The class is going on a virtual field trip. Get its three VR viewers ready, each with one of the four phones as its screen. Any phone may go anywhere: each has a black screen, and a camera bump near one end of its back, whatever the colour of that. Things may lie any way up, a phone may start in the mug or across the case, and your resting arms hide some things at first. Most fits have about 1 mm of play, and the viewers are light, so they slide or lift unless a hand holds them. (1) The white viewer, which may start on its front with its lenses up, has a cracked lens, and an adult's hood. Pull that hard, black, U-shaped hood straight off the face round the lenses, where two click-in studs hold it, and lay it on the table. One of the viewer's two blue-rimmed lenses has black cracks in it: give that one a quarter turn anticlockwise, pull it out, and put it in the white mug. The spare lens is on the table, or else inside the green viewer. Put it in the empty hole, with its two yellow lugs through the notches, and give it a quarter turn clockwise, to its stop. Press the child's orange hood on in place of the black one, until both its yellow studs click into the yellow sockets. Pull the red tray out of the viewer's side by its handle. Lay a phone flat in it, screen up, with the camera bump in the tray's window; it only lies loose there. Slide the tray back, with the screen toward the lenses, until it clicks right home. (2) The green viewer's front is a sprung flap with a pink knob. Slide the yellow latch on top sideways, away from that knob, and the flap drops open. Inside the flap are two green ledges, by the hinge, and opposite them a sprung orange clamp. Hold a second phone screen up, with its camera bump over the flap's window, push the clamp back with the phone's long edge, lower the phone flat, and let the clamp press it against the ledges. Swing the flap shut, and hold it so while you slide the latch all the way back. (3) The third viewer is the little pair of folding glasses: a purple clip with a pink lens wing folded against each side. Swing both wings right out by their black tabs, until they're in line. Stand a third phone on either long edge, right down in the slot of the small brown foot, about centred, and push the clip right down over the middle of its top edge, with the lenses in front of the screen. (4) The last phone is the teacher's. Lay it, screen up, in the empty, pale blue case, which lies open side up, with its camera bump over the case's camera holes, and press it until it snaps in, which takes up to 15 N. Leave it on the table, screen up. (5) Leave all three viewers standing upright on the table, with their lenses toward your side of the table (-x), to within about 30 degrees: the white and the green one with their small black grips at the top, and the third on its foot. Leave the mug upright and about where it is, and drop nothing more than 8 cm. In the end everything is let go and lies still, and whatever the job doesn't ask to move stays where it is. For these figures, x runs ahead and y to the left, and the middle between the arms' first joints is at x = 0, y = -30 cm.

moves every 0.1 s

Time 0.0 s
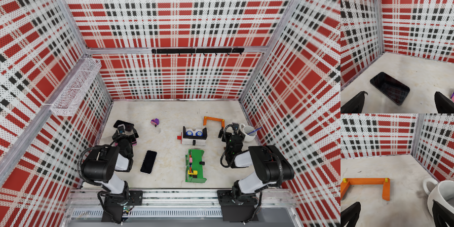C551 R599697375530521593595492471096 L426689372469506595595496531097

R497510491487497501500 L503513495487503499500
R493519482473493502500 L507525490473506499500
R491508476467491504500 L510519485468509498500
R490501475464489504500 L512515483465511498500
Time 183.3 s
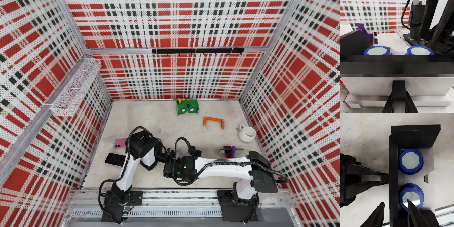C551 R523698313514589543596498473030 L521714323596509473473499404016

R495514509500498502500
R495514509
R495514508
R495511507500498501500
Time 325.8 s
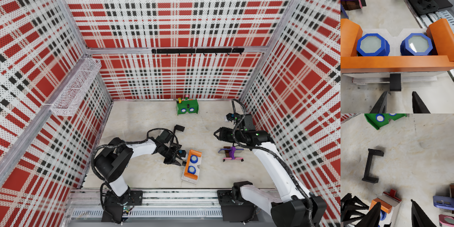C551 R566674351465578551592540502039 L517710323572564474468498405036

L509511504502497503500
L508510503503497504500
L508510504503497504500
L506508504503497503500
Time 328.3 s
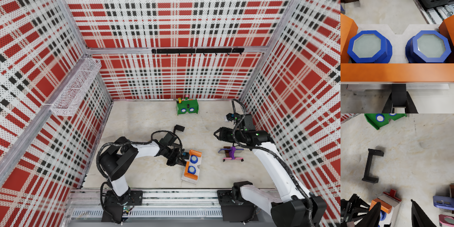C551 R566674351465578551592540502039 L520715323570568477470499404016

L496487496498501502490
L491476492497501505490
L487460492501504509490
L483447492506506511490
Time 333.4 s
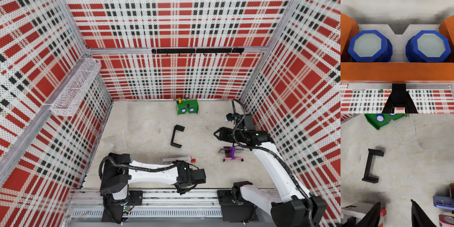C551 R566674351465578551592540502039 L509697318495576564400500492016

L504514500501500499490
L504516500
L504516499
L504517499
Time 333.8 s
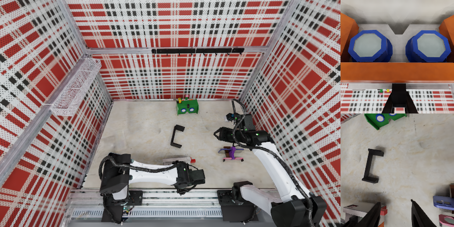C551 R566674351465578551592540502039 L509699318496576565400501492016

L502518499500500502490
L502516500
L503515499
L503515499
L503515498
L503515498
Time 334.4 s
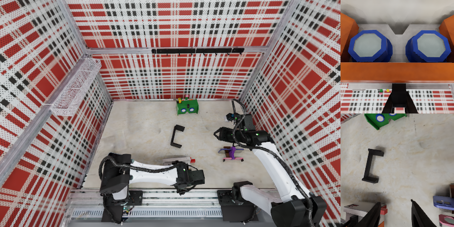C551 R566674351465578551592540502039 L509700319496575565400501492016

L503515498
L500500500500500500490
L500500500500500500490
hold
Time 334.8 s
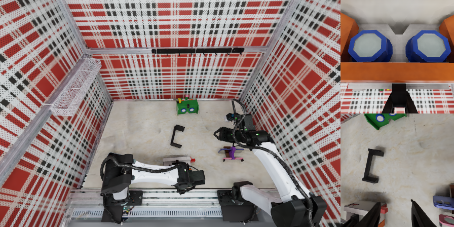C551 R566674351465578551592540502039 L509700319495574567400500492016

hold
L500500499499500500521
L500500499499500500521
L500501498499500500516
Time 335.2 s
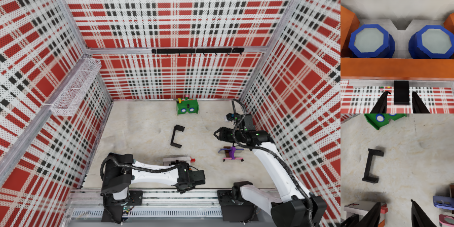C551 R566674351465578551592540502039 L510699321496572569400502492036

L499503495496500500500
L499504495496500500500
L499504495496500500500
R514506492498499492500 L495493486496497500500
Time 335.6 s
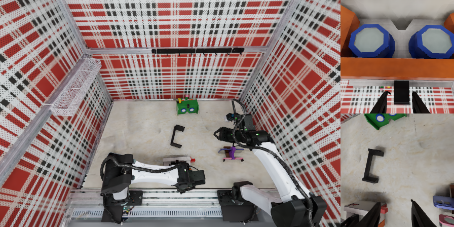C551 R566674350465578551592539502039 L509699320495572569400501492036

R527511484497499483500 L490481477496494500500
R542512478497499475500 L482476480497484491500
R550511475498498471500 L474478485497475483500
R552510475498499471500 L465485497498468478500
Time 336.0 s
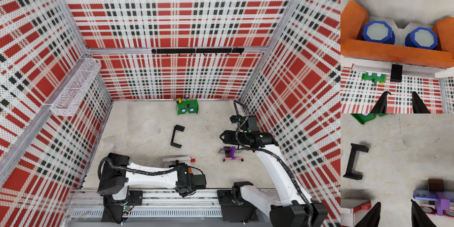C551 R577676346480584551598522502039 L507693315495574567403512479036

R550511475497499472500 L463490504499466476500
R536513479496499479500 L461496508499465477500
R525514483496500486500 L461499510499464477500
R514513488496500492500 L463499509498464476500
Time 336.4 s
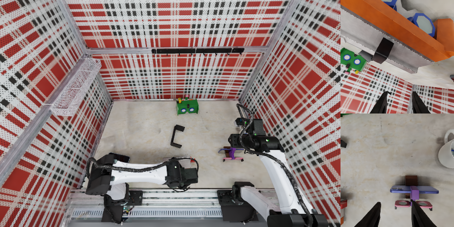C551 R586676343495585552600504502039 L497689318491576565421535449036

R509511491496500495500 L463498509499465476500
R506510492497500496500 L464498509499465475500
R505510492496500497500 L466499508499465475500
R504509492496500497500 L468499509498465475500
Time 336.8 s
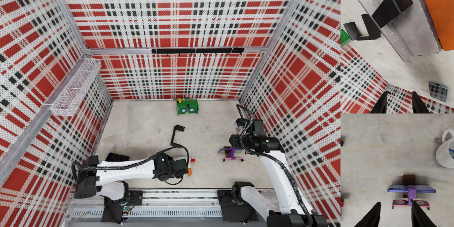C551 R587677342497585552600503502039 L486687322490578562455551427036

R504509493497500497500 L469500509498466475500
R503508494497500498500 L468500508498466475500
R502506495 L468500507498467475500
R501502498 L469500507498467475500
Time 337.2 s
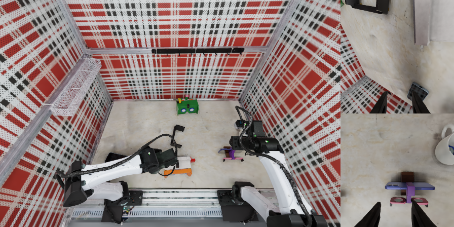C551 R588679341498587550600501502039 L475685326489581558496557418036

L471501508498467475500
L472501508497468475500
L474501508498468474500
L476500509498469473500
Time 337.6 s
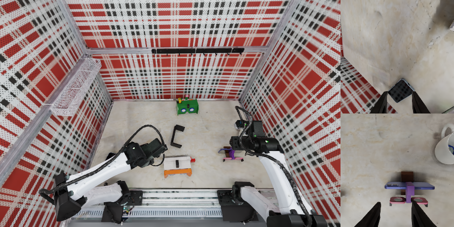C551 R588679341499587550600500502039 L464683329489584553538553424036

L478500509499470473500
L480499511499470472500
L482498512499470472500
L483497514500471471500
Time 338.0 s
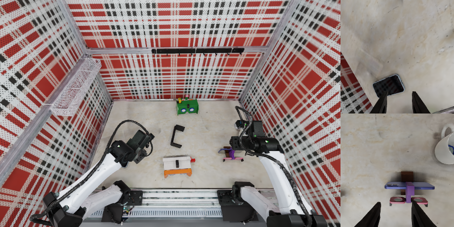C551 R588679341499587550600500502039 L453682332492587549573539444036

L483496515501471471500
L483495516501471471500
L483495517502471471500
L483494518502472473500
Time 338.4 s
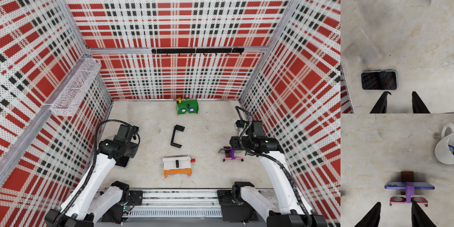C551 R588679341499587550600500502039 L443682335496589545595517475036

L482491519504473475500
L486491517505480482500
L490490516506486488500
L498491514506494492500
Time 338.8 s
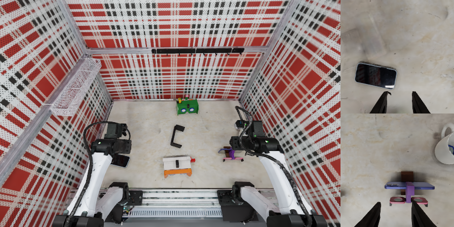C551 R588679341499587550600500502039 L436682336497590544600504499036

L501491513506497495500
L503491513506499496500
L503492513505500497500
L503492513505501497500
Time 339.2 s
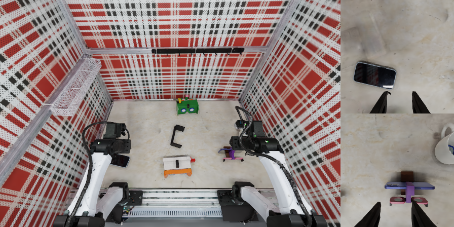C551 R588679341499587550600500502039 L436682337498589545600502501036

L503491513505500497500
L502492511505500498500
L502495507504500499500
L501498504
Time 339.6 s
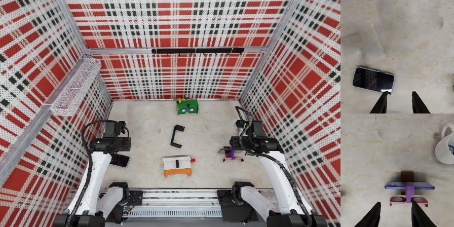C551 R588679341499587550600500502039 L437680340500587548600500501036

hold
hold
hold
hold
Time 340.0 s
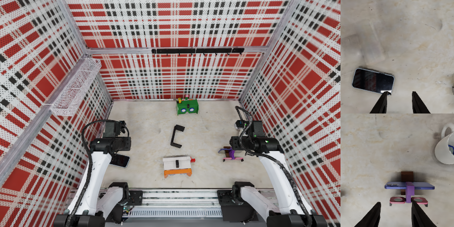C551 R588679341499587550600500502039 L437680340500587549600499501036

hold
hold
hold
hold
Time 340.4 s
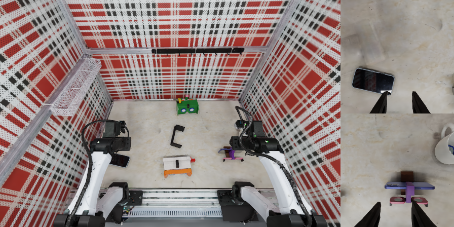C551 R588679341499587550600500502039 L437680340500587549600499501036

hold
hold
hold
hold
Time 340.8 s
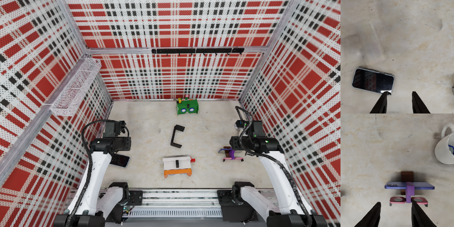C551 R588679341499587550600500502039 L437680340500587549600499501036

hold
hold
hold
hold
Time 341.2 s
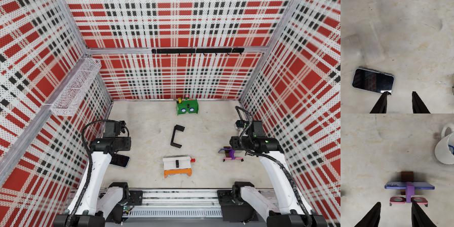C551 R588679341499587550600500502039 L437680340500587549600499501036

done
